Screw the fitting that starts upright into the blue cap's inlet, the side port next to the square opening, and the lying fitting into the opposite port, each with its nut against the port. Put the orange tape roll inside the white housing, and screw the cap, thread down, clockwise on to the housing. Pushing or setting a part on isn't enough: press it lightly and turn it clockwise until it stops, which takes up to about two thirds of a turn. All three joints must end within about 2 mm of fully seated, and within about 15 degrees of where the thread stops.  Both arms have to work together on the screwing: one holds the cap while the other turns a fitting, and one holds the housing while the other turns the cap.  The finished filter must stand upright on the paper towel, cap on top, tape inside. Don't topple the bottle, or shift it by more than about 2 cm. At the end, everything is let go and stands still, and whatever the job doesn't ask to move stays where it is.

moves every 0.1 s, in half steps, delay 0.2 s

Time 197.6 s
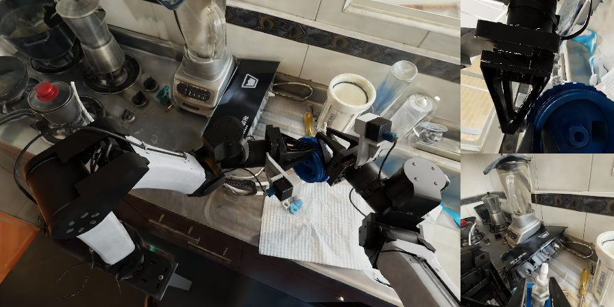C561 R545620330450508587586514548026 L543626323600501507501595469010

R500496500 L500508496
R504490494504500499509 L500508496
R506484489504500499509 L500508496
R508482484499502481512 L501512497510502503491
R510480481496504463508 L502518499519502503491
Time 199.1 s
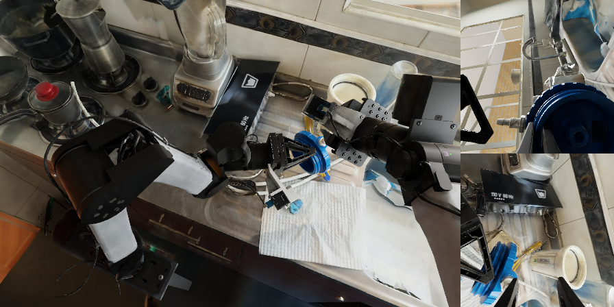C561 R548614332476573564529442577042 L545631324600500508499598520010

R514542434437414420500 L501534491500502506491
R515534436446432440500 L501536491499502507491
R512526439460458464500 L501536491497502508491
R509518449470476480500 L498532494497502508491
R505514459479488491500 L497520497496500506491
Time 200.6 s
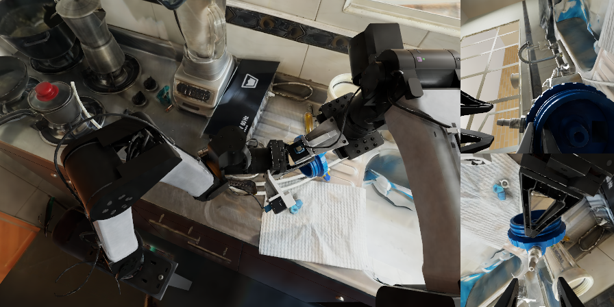C561 R550619324498597524457478588042 L545635323600503506496597524010

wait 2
R499506503
R499514503
R498526505
R498538505
R498538505
R497532508
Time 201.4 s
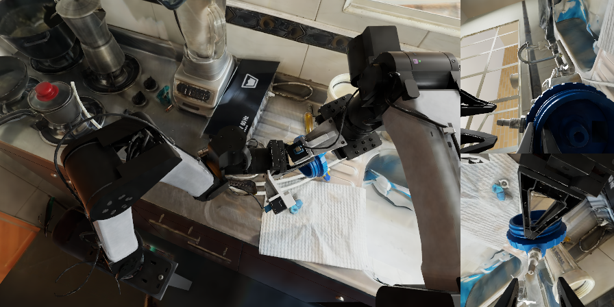C561 R550623324498597523457479588042 L545635323600503506496597523010

R496520506
R496512506507500501500
R497502503507500501485
R498496501507500501485
R499492496505500502491
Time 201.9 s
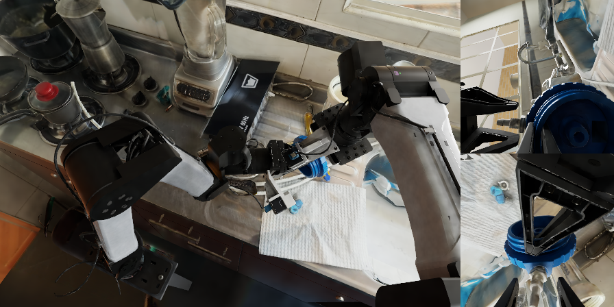C561 R550629325498598522457480588036 L545635323600503506496597523010

R498492494
R498492494
R498492494
R498492494503500501488
R498492494503500501488
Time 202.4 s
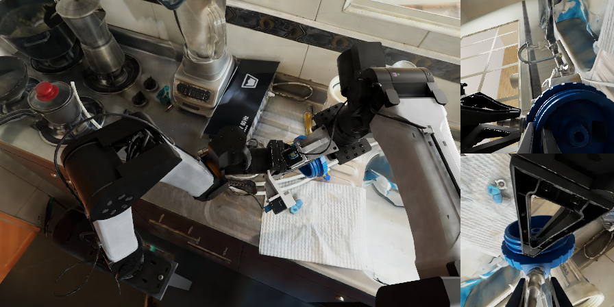C561 R550629326498597523457479588027 L545635323600503506496597523010

R499494496503500501493
hold
hold
hold
R501502502500502500485
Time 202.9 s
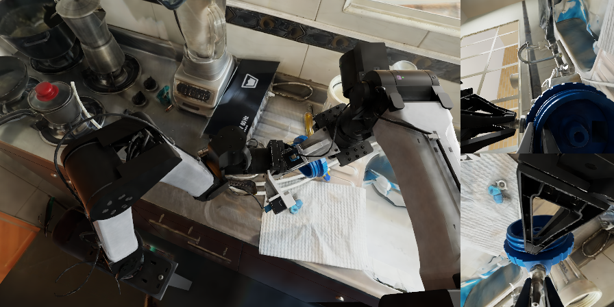C561 R549628325498597524457477587015 L545635323600503506496597523010

R501502502500502500485
R500502500500500500490
R500502500500500500490
R500502500500500500490
R501504502
R499506503
R501506502
R500504500
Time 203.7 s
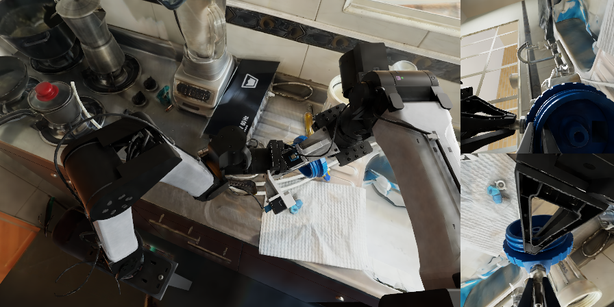C561 R549628325498597525457477587011 L545635323600503506495597523010

L500496500
L500494500
L500494500
L500494500
L500494500
L500494500
L500494500
L500494500
L500494500
L500494500
L500494500
L500494500
L501494497
L501496497
L500496500
L500496500
L500496500
L501496497
L500496500
L500496500
L500496500
L501496497
L502496499
R500502500498544512491 L500496500
R500502500497590525491 L500496500
R500502500496626534491 L500496500
R500504500495644541491
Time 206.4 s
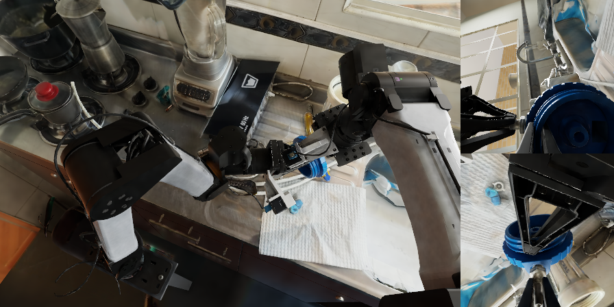C561 R549628325497597525471475593011 L545636323600504507495597523010

R500504500496652543491
R500504500496658545491
R500504500496654543491
R501504502496650543491
R501504502496636538491
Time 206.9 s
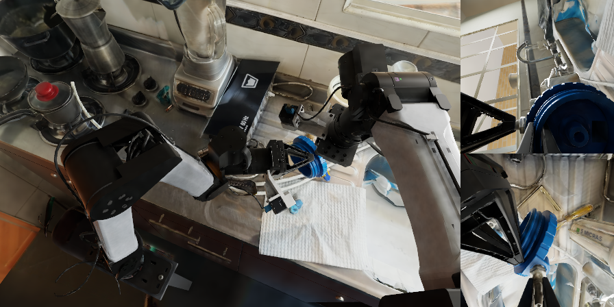C561 R549629324496596526559481579011 L545636323600503506495597523010

R501504502496624534491
R501504502497608529491
R501504502498596527491
R501504502496584523491
R501504502497576520491
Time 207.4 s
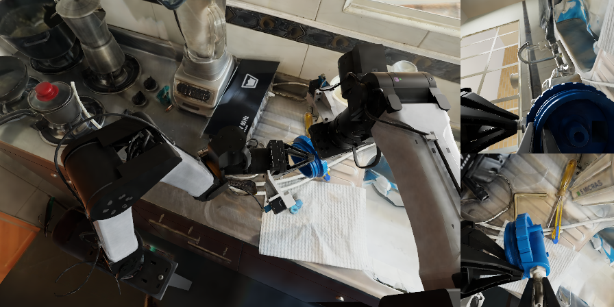C561 R548629323497596527598498519011 L545635323600503506496597523010

R501504502497570519491
R501508504497568519491
R501510504497566519491
R501510504497566519491
R501510504497566519491
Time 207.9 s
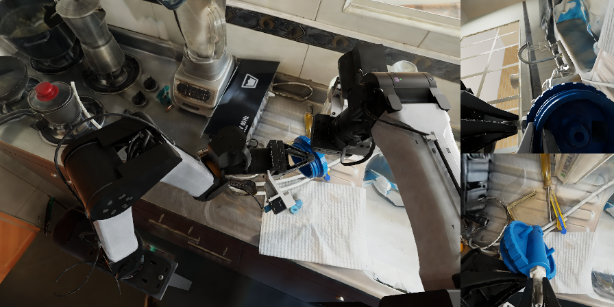C561 R548629323497596528598509481011 L545635323600503506496597523010

R501512504497566519491
R501512504497566519491
R501512504497568519491
R501510504497568519491
R500500500500500500491
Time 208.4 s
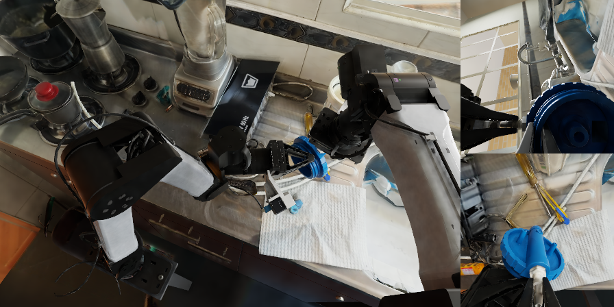C561 R547629323498596528582518445011 L545635323600503505496597522010

R500500500500500500491 L500498504
L500498504
hold
hold
R498500501500498500517
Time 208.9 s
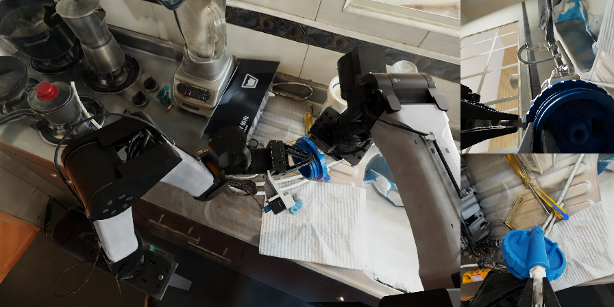C561 R548629323498596528577519439011 L545635323600503506496597523010

R500500500500498500517
R500500500500500500514
R500496504 L502514499495500504492
R500494506 L501516497494502507492
R500494506 L502516499494500507492
R503476501504500499507 L501516497494502507492
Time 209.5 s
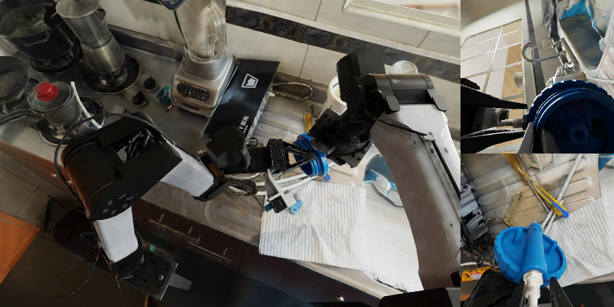C561 R547630322497597526577518439026 L545633323600500507499597526010

R502458495504500499507 L502516499494502507492
R509442485511490506512 L499514498469504504492
R516436476520480511508 L499510498447508502492
R528450463536460515510 L498508494408514501492
R538462456552446518506 L497506493377520500492
R539474463569434511509 L495506493354522503492
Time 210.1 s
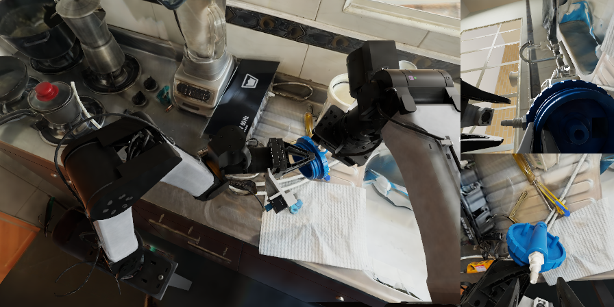C561 R549623318492595531580525446043 L545634323600501505498600507010

R532472483584426505506 L494510491341526506492
R526470496598420491509 L496516489335528513492
R526464500608420478506 L495522487332528516492
R523458504612424463509 L495526487330528523492
R520450503616430455506 L494528485328528528492
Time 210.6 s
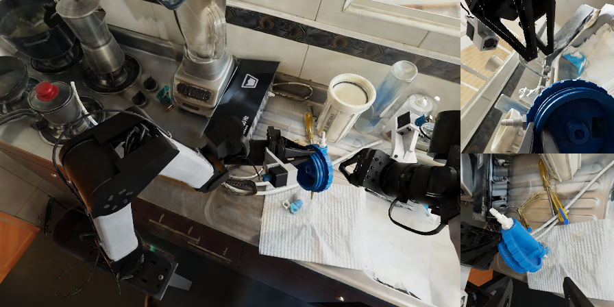C561 R559626306471576559589543488057 L544631322600498493496570429010

R511448506609440454509 L493526488330528532492
R505450507603448456506 L494526490329528537492
R489454511590456466509 L494528490329528541492
R481456512581462476506 L494528490330528545492
R471458514568466488508 L493528488332526548492
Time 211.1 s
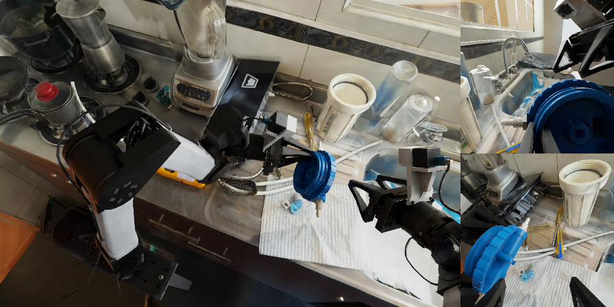C561 R563626304462543582592520532071 L543630320598498480480480404010

R468460513559470496505 L491526489333526552492
R466460512551470503508 L492526490345526554492
R464466512543470506506 L493526492356524554492
R463472511538468508509 L493526492385520546492
R458476508535466507506 L494528491412516538492
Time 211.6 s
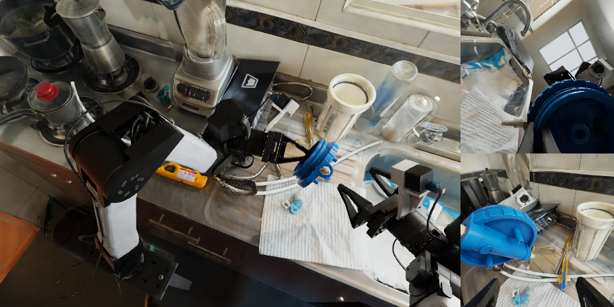C561 R558625307449518584586508550083 L542629320595497469485408463010

R461476505533468506507 L495528493442512528492
R464476502529470503500 L497526497464508519492
R471474499526476500500 L497526499479504513492
R477472496523480497500 L498524501487502510492
R484478493517486495500 L498524501490502506492
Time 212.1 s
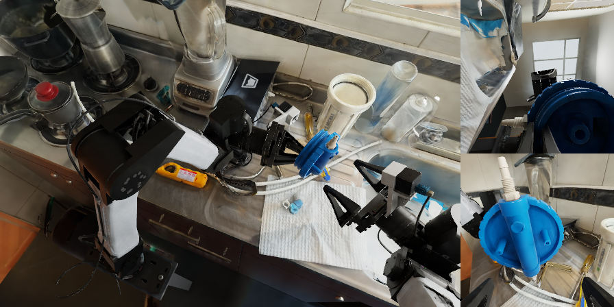C561 R552625309435503576576507565093 L542629319593498464497400497010

R491482493511492496500 L498524501491502506492
R493490494507494497500 L498520501493502505492
R496494495 L498512501
R497494497
hold
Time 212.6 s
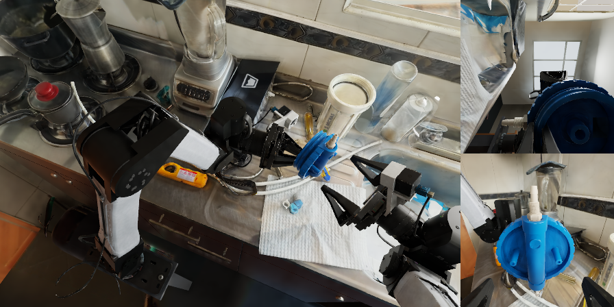C561 R550623309431500572572502569093 L542632319593499464500400502010

hold
hold
hold
hold
hold
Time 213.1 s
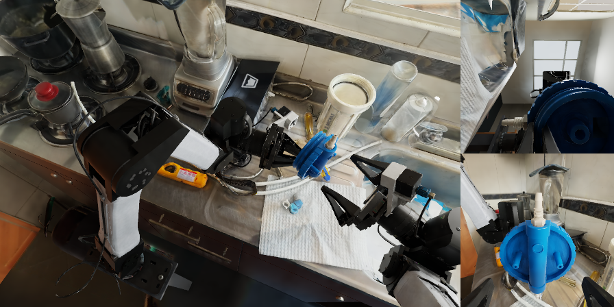C561 R550622309430499571571500570093 L542632319593499463500400503010

R492504507
R486504514
R476506527
R476504536500502500500
R480500536
R490494534503506497500
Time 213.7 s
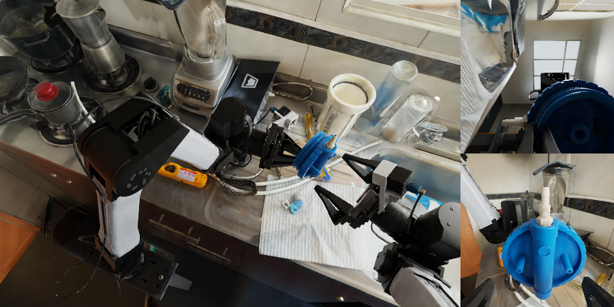C561 R545624310427499568568503573093 L542632319593499463500400502010

R499484530507508495494
R504482526507508495494
R508484520507506495480
R509486518505506496483
R508486514505504496491
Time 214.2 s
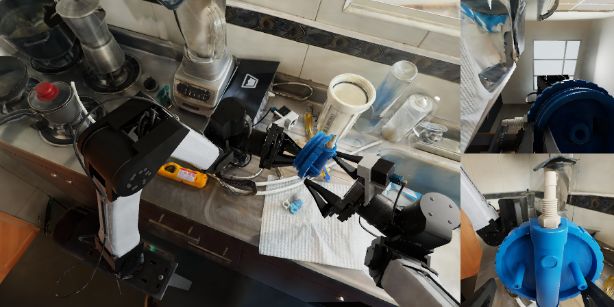C561 R542625313428500569569504572080 L542632319593499463500400502010

R504486511505502496500
R504486511507502495500
R504488509506502498500
R502492506504502499492
R503496503502502499492
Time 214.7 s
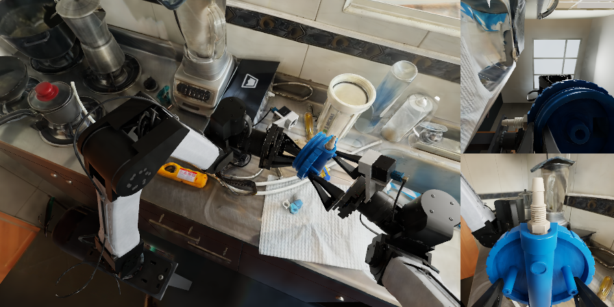C561 R543624314428500570570503572071 L541632318593499462500400502010

R503496503502502499495
hold
R501496502
hold
R501496502502500499460
R501496502502500499460
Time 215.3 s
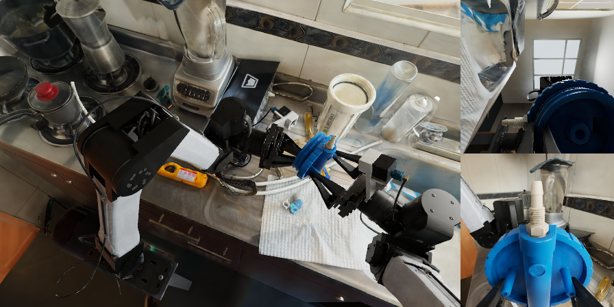C561 R543624315429500570570502571065 L541632319593499462500400502010

R501496502502500499460
R501496502502500499460
R500496500502500499460
hold
hold
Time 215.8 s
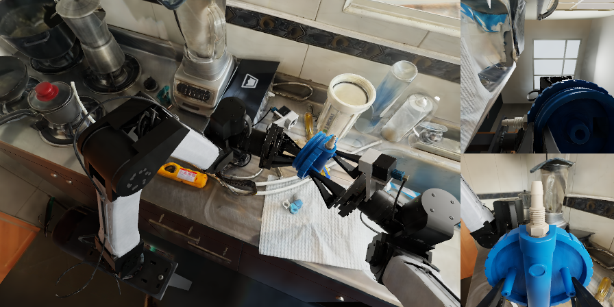C561 R543624315429500570570502571065 L541632319593499463500400502010

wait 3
L500500500500500500516
L500500500500500500516
L500500500500500500514
hold
R499504496 L499500496
R499504496 L499500496
R499504496 L486500508
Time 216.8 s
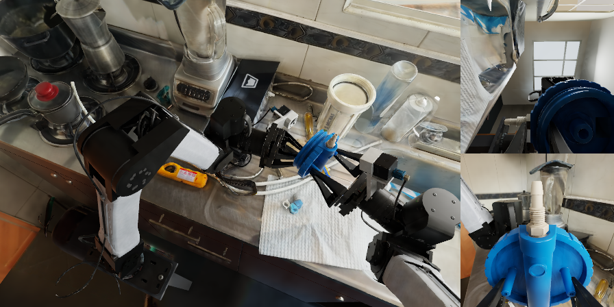C561 R543623315429499570570500571065 L542632319593499464500400502025

R499504496 L476500521
R499504496 L469504541508496499511
R499504498 L465506553517490495511
R519500494499512492490 L491516558543474489517
R542496492500524485490 L517524558566458486512
R574490485499540466490 L539534564587444491518
R604492484495552455490 L548540567600436496513
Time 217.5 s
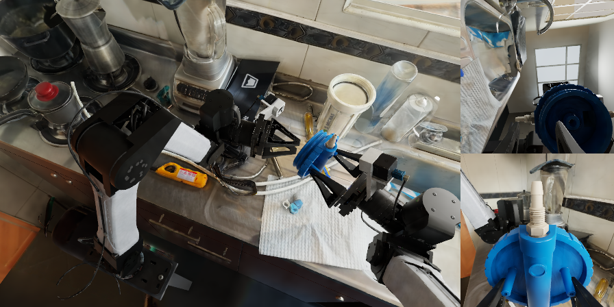C561 R544622315431501572572498569065 L537633330597500475496401485046

R617500485483554442490 L551546572609430508519
R620510482472552436490 L547552578611426520513
R620526475458544433490 L544554583615426533519
R617536468448536430490 L542550589617426543513
R614536461437524429490 L539540590610432553516
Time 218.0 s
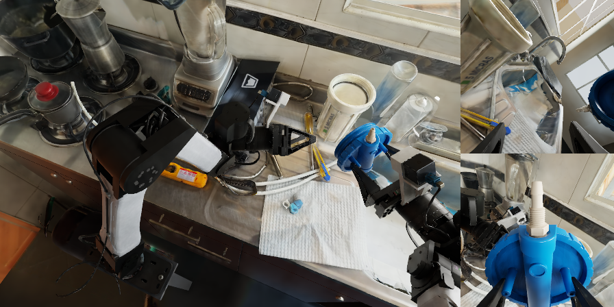C561 R567613313463520591585468541065 L548641339599506514514430430076

R610536458430516429490 L531534587602438556510
R608538452420504431490 L516526571579450550508
R606538447415494433490 L505524556558460543500
R606534442409480440490 L496520538534474530500
R604530437405472446490 L496512523518484519500
